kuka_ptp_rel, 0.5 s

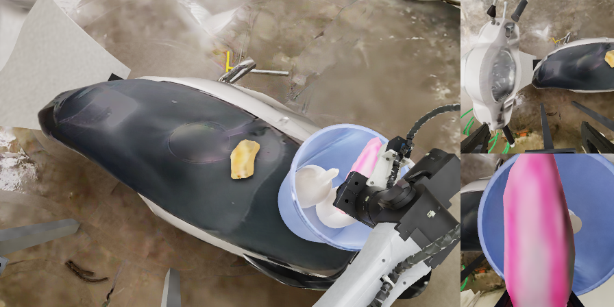R joints -20 124 121 -78 -3 -18, 426 -377 1154, 15 -1 -99, -3 -100 0, 46. L joints 12 77 99 -84 6 12, 275 271 1321, 48 -1 -87, -3 -100 -1, 93. Camera 280 -104 1853, 16 -6 -99, 44 -89 13

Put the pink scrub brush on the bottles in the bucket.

R: PTP_REL {A1 -0.74, A2 2.92, A3 1.83, A4 0.79, A5 -0.04, A6 -0.71}
R: GRIP(1.3)
